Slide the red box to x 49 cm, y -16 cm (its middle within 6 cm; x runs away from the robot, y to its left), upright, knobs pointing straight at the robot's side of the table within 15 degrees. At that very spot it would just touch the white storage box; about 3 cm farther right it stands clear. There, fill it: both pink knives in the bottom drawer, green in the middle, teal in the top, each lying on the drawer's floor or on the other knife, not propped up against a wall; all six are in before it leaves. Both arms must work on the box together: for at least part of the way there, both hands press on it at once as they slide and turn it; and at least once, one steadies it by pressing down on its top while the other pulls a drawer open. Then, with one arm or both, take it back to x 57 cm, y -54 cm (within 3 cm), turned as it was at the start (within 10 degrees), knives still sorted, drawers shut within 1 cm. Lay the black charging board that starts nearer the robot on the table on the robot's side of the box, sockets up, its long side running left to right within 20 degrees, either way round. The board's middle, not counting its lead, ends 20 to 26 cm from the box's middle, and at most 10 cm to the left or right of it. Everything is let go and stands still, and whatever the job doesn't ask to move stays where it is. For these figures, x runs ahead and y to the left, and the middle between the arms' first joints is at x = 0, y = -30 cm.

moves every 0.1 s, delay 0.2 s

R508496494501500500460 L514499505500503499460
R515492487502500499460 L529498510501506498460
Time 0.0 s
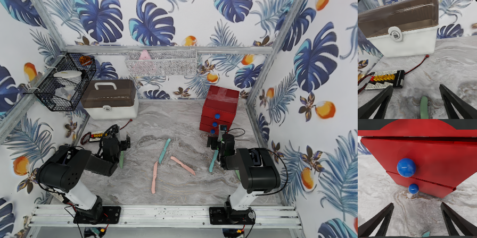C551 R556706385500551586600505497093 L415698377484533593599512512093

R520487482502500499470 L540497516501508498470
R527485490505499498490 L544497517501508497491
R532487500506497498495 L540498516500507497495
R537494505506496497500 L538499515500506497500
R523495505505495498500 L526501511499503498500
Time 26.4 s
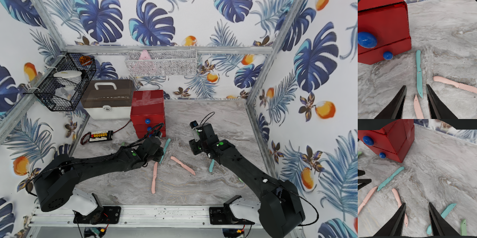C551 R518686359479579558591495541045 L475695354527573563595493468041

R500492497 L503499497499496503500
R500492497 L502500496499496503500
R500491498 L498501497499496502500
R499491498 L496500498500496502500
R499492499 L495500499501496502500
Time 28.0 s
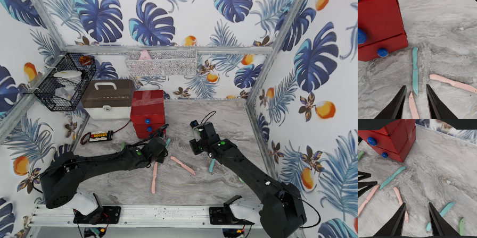C551 R519684358478579557591495542045 L478696352524576560595493470041

L497498500501497501500
L497499500501498501500
L497499500
L497499500
L497499500
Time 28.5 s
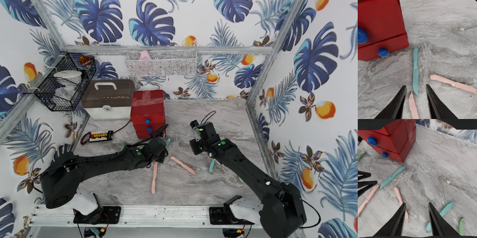C551 R519684358478580556590495542045 L478696353524576560595494471041

L500508511
L503518522
L505520524
L507520531502499500500
L510515533503500498500
L513511532504501497500
L511513527503501497500
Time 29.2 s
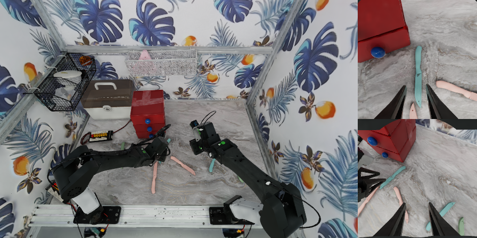C551 R519684358478579556590495542045 L478705358519578560596497474041

L510512522502502497500
L510511520502502497500
L509509517502502497500
L508507513502502497500
L507506511502502497500
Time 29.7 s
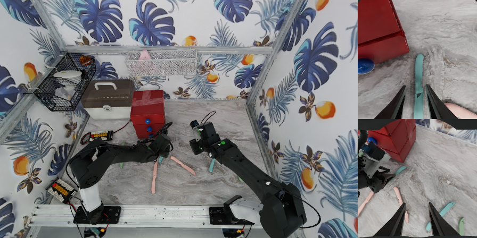C551 R519684358478579556590495542045 L481712367518577561597497475041

L505506510501502497500
L505506510501502498500
L504506509
L505506509
L504504507
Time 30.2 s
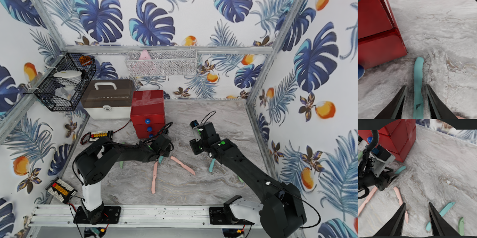C551 R519684358478579556590495542045 L482715369519576561597496474041

L503502507
L503500505
L502500505
L502500504
L502501504
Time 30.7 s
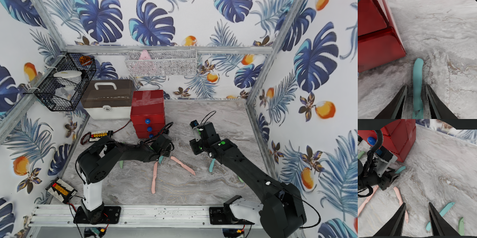C551 R519684358478579556590495542045 L482716370520576562596496474041

L502501504
L502501504
L502501504
L502501504
L502500503
L501500503
L501500502
L501500502
L501500502
L501500502
L501500502
L501500502
hold
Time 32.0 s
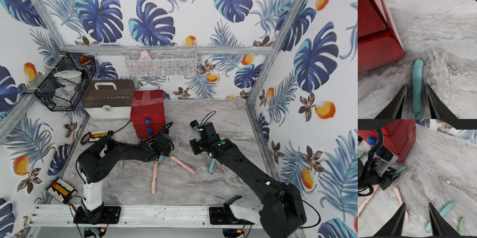C551 R519684358478579556590495542045 L483717371521576562596496473041

hold
hold
hold
hold
R500500500499500500519 L500500500500500500460
R500500500500500500519 L500500500500500500460
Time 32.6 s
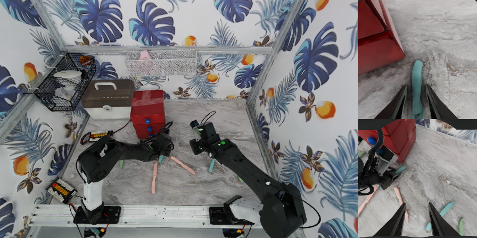C551 R519684358478579556590495542045 L483717371522576562596495472041

R500500500500500500511 L500500500500500500481
L500500500500500500485
R500502499 L500500500500500500485
L500500500500500500484
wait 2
L499493500
L499485500
L496471498
L493458496
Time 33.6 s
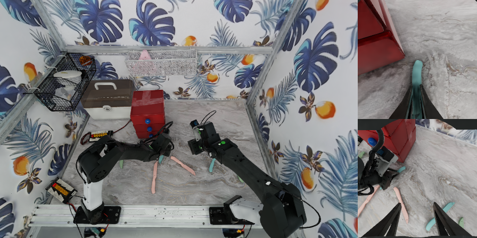C551 R519683358478579557590495542063 L483716371522576562596495472016

L493456495
R486500502501502501500 L484458491
R471498505504504502500 L474466484
R460497509505505502500 L463473477499499501490
R457494514507508503500 L458477473498499502490
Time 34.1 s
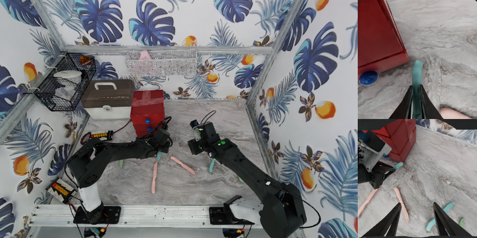C551 R517683358477579557590495543063 L481705371523575563596494472016

R459489519509511504500 L459479472
R460485520510512505500 L459480472
R472487517508511505500 L470487478498501502490
R472488517508511505500 L469488480497501502490
R470489517508512505500 L466489480497501502490
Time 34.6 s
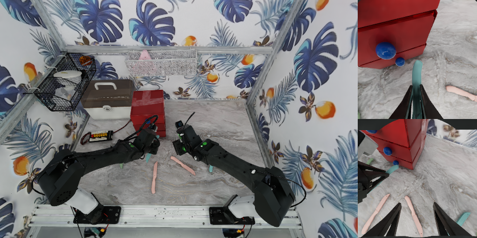C551 R501683359477576561591494541063 L468696364522574563596494474016

R460489517509511505500 L457489477497500503490
R470491514507509504500 L468491481498501502490
R472491514507510504500 L469492483498502502490
R470490515508511504500 L466495484497502502490
R461489515509510504500 L457494482497502502490
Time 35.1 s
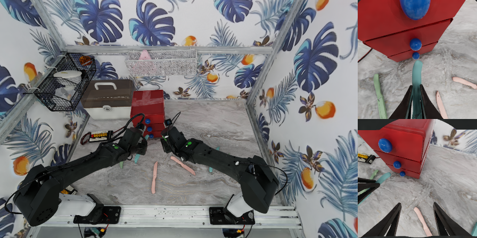C551 R487681364479570568594495534063 L454689360521574564597494476016

R470493512507508503500 L468494484498502502490
R473493512507509503500 L470495485498503502490
R471492513508510504500 L469498486497504502490
R462491514509510504500 L460498485496503502490
R470495510507509503500 L469498486497503501490
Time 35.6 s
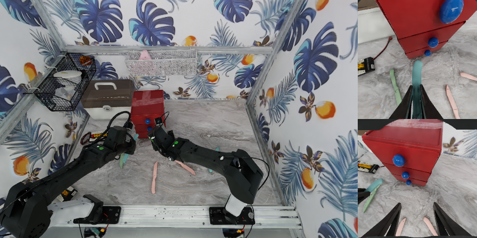C551 R475678367482564574596495527063 L440685358519574564597495477016

R473496511506509503500 L473497485497505501490
R475495514506510503500 L472497485497506501490
R472494515507509503500 L468496486497505500490
R479499516505507501500 L468492487498505500490
R489503517503506499500 L476490488499506500490
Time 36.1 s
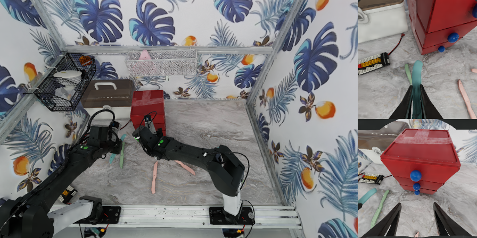C551 R461675372484557580598498521063 L424683357516576563598496480016

R495503518502505499500 L483489490500507499490
R498503520502505499500 L488488492501507499490
R501505521501504498500 L491488493501506499490
R501506522501503498500 L493489493501506499490
R500507516501502498500 L498491494501505499490
